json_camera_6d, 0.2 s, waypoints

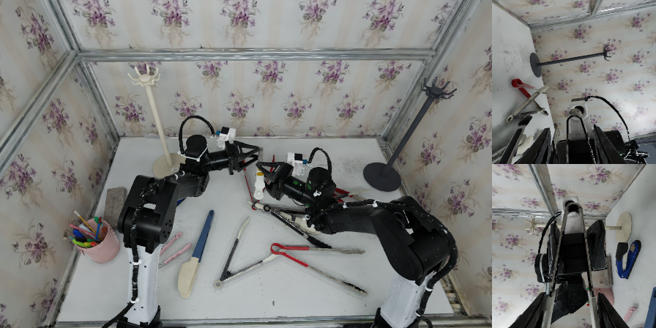R 43 20 846, -84 -43 34, 0 61 79, 47. L 27 -34 892, 97 -19 15, 3 -53 -85, 43. Camera 875, 2 -64 -77
{"right": {"position": [0.043, 0.020, 0.846], "rotation": [0.549, -0.661, 0.512, 0.001, 0.612, 0.791], "gripper": 0.047}, "left": {"position": [0.027, -0.034, 0.892], "rotation": [-0.240, -0.829, 0.504, 0.029, -0.525, -0.850], "gripper": 0.043}}

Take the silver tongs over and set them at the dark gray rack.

{"right": {"position": [0.043, 0.020, 0.841], "rotation": [0.534, -0.676, 0.507, -0.004, 0.598, 0.801], "gripper": 0.003}, "left": {"position": [-0.012, -0.030, 0.883], "rotation": [-0.245, -0.826, 0.507, 0.024, -0.528, -0.849], "gripper": 0.043}}
